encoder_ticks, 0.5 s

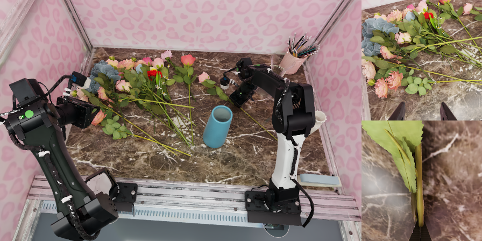R joints 13 127 94 -53 -2 -34, 418 -193 15, 6 8 -100, 73 -68 -1, 0. L joints 36 55 71 -78 36 47, 210 333 279, 65 -25 -72, -34 -94 1, 41. Camera -122 28 871, 46 3 -89, 6 -100 0
2199,3490,3122,1441,2021,1665,0,2461,2679,2857,1163,2454,2578,41

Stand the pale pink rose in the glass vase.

2177,3288,3082,1444,1952,1737,0,2461,2679,2857,1163,2454,2578,40
